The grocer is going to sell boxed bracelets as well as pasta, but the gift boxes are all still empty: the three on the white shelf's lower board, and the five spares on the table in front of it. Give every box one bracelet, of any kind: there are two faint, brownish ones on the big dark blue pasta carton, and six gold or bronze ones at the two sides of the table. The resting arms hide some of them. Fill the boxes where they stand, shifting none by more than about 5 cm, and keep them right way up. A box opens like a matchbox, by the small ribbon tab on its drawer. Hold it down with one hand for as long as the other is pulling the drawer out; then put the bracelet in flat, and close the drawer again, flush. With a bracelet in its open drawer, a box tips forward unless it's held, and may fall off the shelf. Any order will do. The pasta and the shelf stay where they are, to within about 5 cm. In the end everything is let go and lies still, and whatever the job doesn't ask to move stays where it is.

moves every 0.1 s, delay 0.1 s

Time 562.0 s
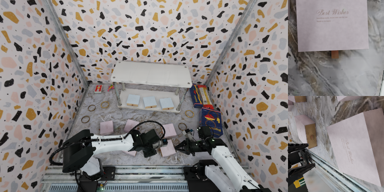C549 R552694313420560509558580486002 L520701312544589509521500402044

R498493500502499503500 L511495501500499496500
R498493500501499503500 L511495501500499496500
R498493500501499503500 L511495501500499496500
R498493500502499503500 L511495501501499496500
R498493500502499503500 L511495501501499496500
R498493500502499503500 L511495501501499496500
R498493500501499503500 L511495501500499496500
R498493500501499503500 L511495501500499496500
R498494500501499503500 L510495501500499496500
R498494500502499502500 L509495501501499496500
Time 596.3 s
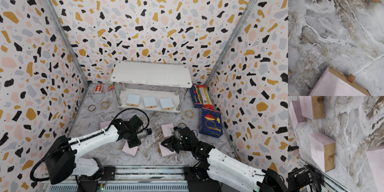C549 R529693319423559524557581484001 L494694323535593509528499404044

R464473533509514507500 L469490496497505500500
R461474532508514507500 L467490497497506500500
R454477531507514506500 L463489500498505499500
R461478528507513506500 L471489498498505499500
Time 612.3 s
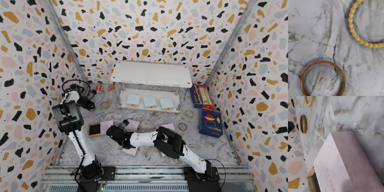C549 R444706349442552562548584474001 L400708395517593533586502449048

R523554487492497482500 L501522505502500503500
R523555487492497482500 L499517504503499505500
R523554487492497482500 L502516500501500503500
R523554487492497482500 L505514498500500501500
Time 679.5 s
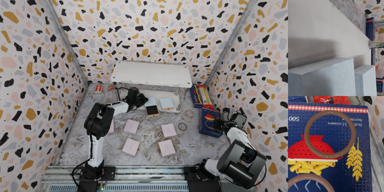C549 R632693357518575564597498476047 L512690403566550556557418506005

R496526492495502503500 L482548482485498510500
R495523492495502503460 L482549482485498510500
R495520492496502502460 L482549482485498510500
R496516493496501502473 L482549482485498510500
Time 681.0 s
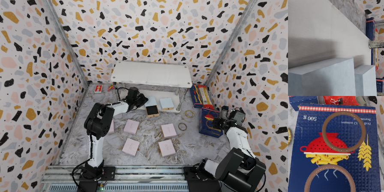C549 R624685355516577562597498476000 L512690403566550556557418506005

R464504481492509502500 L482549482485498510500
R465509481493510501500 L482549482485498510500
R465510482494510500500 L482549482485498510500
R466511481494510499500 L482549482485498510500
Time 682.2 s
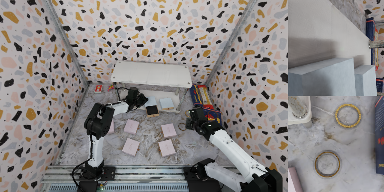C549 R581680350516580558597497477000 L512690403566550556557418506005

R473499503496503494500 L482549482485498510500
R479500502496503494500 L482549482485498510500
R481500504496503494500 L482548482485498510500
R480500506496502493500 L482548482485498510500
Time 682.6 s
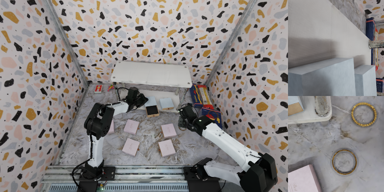C549 R570679352514582556598496481000 L512690403566550556557418506005

R474500510496500492500 L482549482485498510500
R482501507497501493500 L482548482485498510500
R483500509496501492500 L482549481485498510500
R482500511496501492500 L482549482485498510500
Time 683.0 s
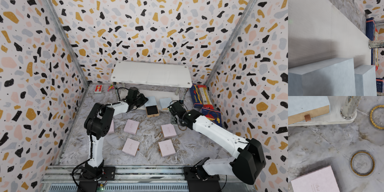C549 R558678356513583554599494485000 L512690403566550556557418506005

R475499515495500491500 L482549482485498510500
R485503509496500492500 L482549482485498510500
R486503508496500491500 L482549482485498510500
R484502510495500491500 L482549482485498510500
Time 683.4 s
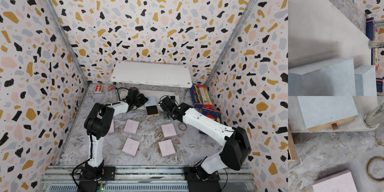C549 R548677362513585552599492488000 L512690403566550556557418506005

R475500515495499490500 L482549482485498510500
R484503510496500491500 L482549482485498510500
R487505508496500490500 L482549482485498510500
R489505508495500490500 L482549482485498510500
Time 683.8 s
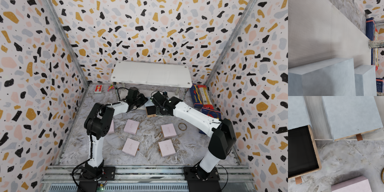C549 R537675367513586550599490491000 L512690403566550556557418506005

R484504512496500491500 L482548482485498510500
R486507509496500491500 L482549482485498510500
R496509502496500490500 L482549482485498510500
R501511502496501491500 L482549481485498510500
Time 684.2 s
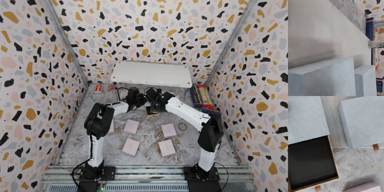C549 R529674373513586549599489493000 L512690403566550556557418506005

R504512503497501492500 L482549482485498510500
R504513505498501492500 L482548482485498510500
R505514505498501492500 L482549481485498511500
R505513505498501493500 L482549482485498510500
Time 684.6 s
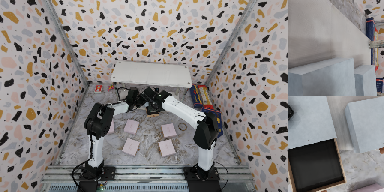C549 R526675375514587548599488494000 L512690403566550556557418506005

R505512506499501493500 L482549482485498510500
R505511505499501493500 L482548482485498510500
R504511506499501494500 L482549481485498510500
R505510505499501494500 L482549482485498510500
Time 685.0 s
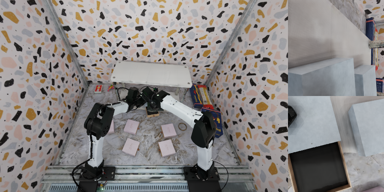C549 R524677376514587548599487494000 L512690403566550556557418506005

R506510503499501493500 L482549482485498510500
R507509501499501493500 L482549482485498511500
R508509500499501493500 L482549482485498511500
R509508500499501493500 L482548482485498510500
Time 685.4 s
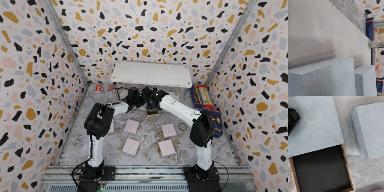C549 R524677377514587548599488494000 L512690403566550556557418506005

R509508500499501493500 L482548482485497510500
R509508500499501493500 L482549482485498510500
R509508500499501493500 L482548482485498510500
R509508499499501493500 L482548482485497510500
R508508499499501494500 L482549482485497510500
R507505499499500495500 L482549482485497510500
R507503499499500496500 L482549482485498510500
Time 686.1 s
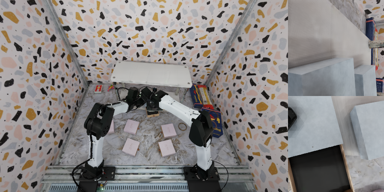C549 R524678377516586548599486494000 L512690403566550556557418506005

R507503499499500496500 L482549482485498511500
R507503499499500496500 L482548482485497511500
R507503499499500496500 L482549482485497510500
R507503499499500496500 L482548482485498510500
R506503499499501496500 L482549482485498511500
R506503499499501496500 L482548482485497511500
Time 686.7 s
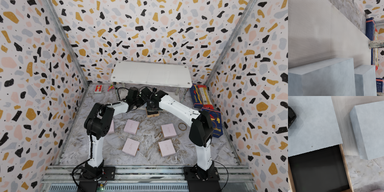C549 R524678377516586548599485494000 L512690403566550556557418506005

R506503499500501497500 L482549481485497510500
R505502500 L482549482485497510500
R505502500 L482549482485497511500
R504502499 L482548482485497511500
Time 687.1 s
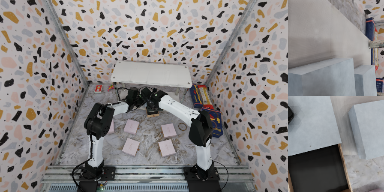C549 R525679377517586547599484494000 L512690403566550556557418506005

R504502499 L482548482485497511500
R504502500 L482549482485497511500
R504502499 L482549482484497511500
R504502499 L482549482485498511500
R513496495501502497500 L482548482485497511500
R521491491501504497500 L482548482485497511500
R535489486504509498500 L482549482484497511500
R545485482508513500500 L482549482485498511500
R539483486509512502500 L482548482485497511500
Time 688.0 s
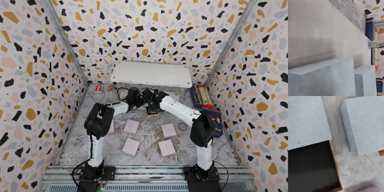C549 R530680375521586546598481492000 L512690403566550556557418506005

R536484488510512502500 L482548482485497511500
R535490488510513502500 L482549482484497511500
R542497481508514501500 L482548482485497511500
R533495486507511501500 L482548482485497511500
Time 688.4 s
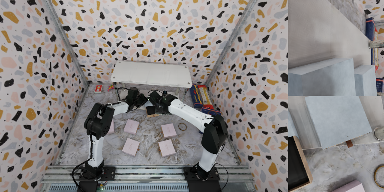C549 R541677370525583549596482480000 L512690403566550556557418506005

R533492487508511501514 L482548482485497511500
R535493486508511501508 L482548482485497511500
R543497480507512500505 L482549482484497511500
R534496485506510500500 L482549482484497511500
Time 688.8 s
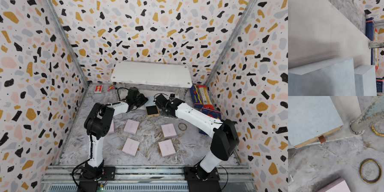C549 R552677365530582550594483471008 L512690403566550556557418506005

R534495487507510500506 L482548482485497511500
R536497487507511500506 L482548482485497510500
R545500483507512499500 L482548482485497510500
R549497486508513500508 L482549482484497511500
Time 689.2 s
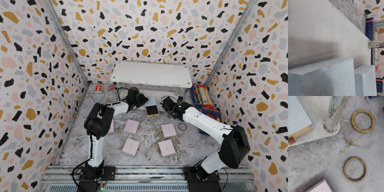C549 R564677360535580549591485460012 L512690403566550556557418506005

R549496490509513500508 L482549482484497511500
R547496493508512500505 L482549482485497511500
R546498497508511499508 L482548482485497510500
R545498500507510499508 L482548482485497510500
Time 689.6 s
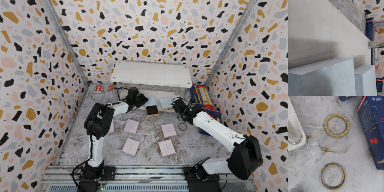C549 R577677358540577549585489448021 L512690403566550556557418506005

R545499502507509498500 L482548482485497511500
R545498504507508498508 L482549482484497511500
R544498505507508498508 L482549482484497511500
R544498507507508499500 L482549482485497511500
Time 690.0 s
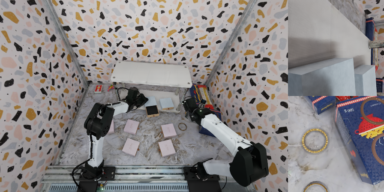C549 R593677360547574548577492437032 L512690403566550556557418506005

R528498506506504499500 L482548482485497510500
R527500506505504500506 L482548482485497510500
R529500506505505500506 L482549482484497511500
R538501506506507500500 L482549481484498511500
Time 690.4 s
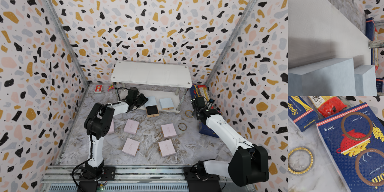C549 R605676362552572546571493430038 L512690403566550556557418506005

R528502504505505500500 L482548482485497511500
R526505505504504500500 L482548482485497510500
R527507506504505501500 L482548482485497510500
R530509507504505501500 L482549482484497511500
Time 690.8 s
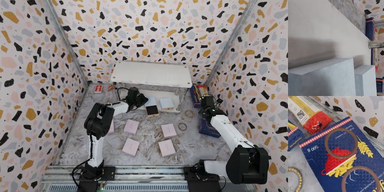C549 R616675363557569545564497423039 L512690403566550556557418506005

R527508506503505501500 L482549482484497511500
R519509506502502501500 L482549482485497511500
R513510505502501501500 L482548482485497510500
R511510504 L482548482485498510500
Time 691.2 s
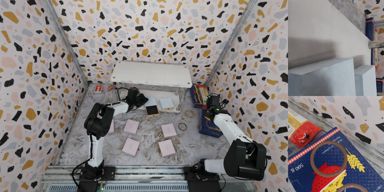C549 R626678365560569541558498418039 L512690403566550556557418506005

R508509503502500500500 L482549481484497511500
R507510502 L482549482484497511500
R506511502 L482549482485497511500
R506510501500500501500 L482548482485497510500
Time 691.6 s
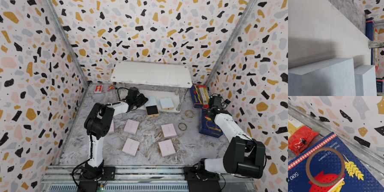C549 R629679366561568540557498418039 L512690403566550556557418506005

R506510501 L482548482485497511500
R504509501 L482549482484497511500
R502506502 L482549481484497511500
R499505501 L482548482485497511500
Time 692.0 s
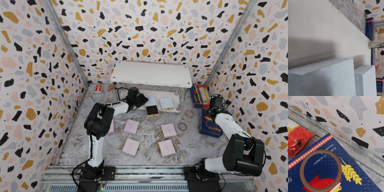C549 R631681366562568539556497417039 L512690403566550556557418506005

R498505501 L482548482485497510500
R498505500 L482548482485497510500
R498505500 L482549482484497511500
R498505500 L482549481484498511500
R498505500 L482549482484497511500
R498505500 L482548482485497510500
R498505500 L482548482485497510500
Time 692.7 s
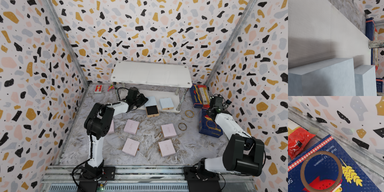C549 R631681366561568540556498417039 L512690403566550556557418506005

R498505499 L482548482485497511500
R499504499 L482549482485497511500
L482549482484497511500
L482548482484497511500
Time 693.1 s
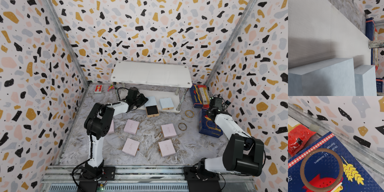C549 R631682366560569540557498418039 L512690403566550556557418506005

L482549482484497511500
L482548482485497510500
L482547482485497510500
L482548482485497511500
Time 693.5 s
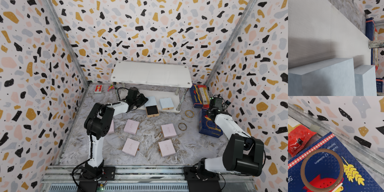C549 R631682366560569540557498418039 L512690403566550556557418506005

L482548482485497511500
L482549481484498511500
R509504508503499499500 L482549482484497511500
R518509515505498499500 L482548482485497511500
R525519517504499499500 L482548482485497510500
R524524516 L482548482485498510500
R517520514 L482549481484497511500
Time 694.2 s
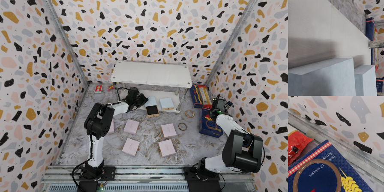C549 R637687368561568541556500417039 L512690403566550556557418506005

R511516511501498499500 L482549481484497511500
R506513509 L482549482485497511500
R504514506 L482548482485497510500
R502515503 L482548482485497511500
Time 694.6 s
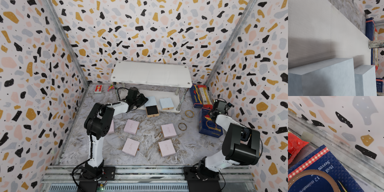C549 R640693370561568542557500418039 L512690403566550556557418506005

R501513503500500500500 L482549482484497511500
R501510503 L482549482484497511500
R500509502 L482548482485497511500
R499510501499500500500 L482548482485497510500
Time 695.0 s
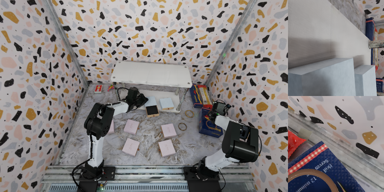C549 R641696370561568542557500418039 L512690403566550556557418506005

R499511500 L482548482485497510500
R499512499 L482549482484497511500
R499512498 L482549481484497511500
R498511498497500501500 L482549481484497511500
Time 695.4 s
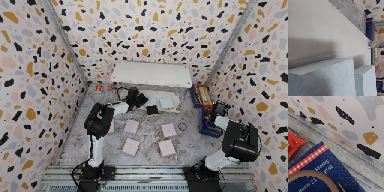C549 R641697370561566543557501418039 L512690403566550556557418506005

R498511498496500502500 L482548482485497510500
R498511498496500502500 L482548482485497510500
R498511498496500502500 L482548482485497511500
R498511498496500502500 L482549482484497511500
R498511498496500502500 L482548482484497511500
R498511498496500502500 L482548482485497511500
R498510498496500502500 L482548482485497510500
R498510498496500502500 L482548482485497510500
R498510498496500502460 L482549482484497511500
R498510498496500502460 L482549482484497511500
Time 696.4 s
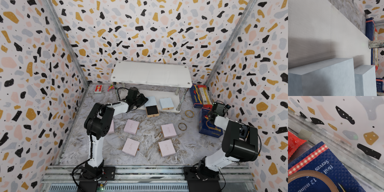C549 R641697371562566543557501418028 L512690403566550556557418506005

R495506493493499503483 L482549482484497511500
R492499489490498505493 L482548482485497510500
R484485487489496504493 L482548482485497510500
R476472485489493503493 L482548482485497511500
